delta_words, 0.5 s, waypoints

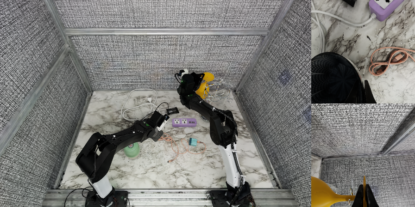R 280 612 727, 73 -4 68, 1 -100 -7, 4. L -5 806 456, 15 86 48, 71 25 -66, 8. Camera 893, 0 77 64, 100 0 0

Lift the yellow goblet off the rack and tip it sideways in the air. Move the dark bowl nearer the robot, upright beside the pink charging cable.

R right 0 close 4 L right 6 up 29 away 9 tipaway 4 ccw 1 tipright 2 close 4
